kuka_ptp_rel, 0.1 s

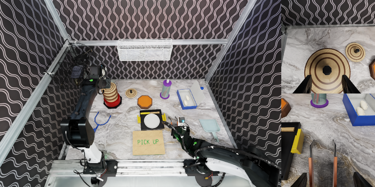R joints 49 59 11 5 41 29, 238 -195 58, 85 0 -52, 1 -100 3, 67. L joints 0 98 95 -42 1 0, 473 297 251, 71 -1 -71, -1 -100 0, 46. Camera -124 53 879, 62 1 -78, 0 -100 -1

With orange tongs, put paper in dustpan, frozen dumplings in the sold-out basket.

R: PTP_REL {A1 -0.07, A2 1.58, A3 -0.45, A4 2.27, A5 -0.13, A6 -0.21}
R: GRIP(67.6)
L: GRIP(44.5)
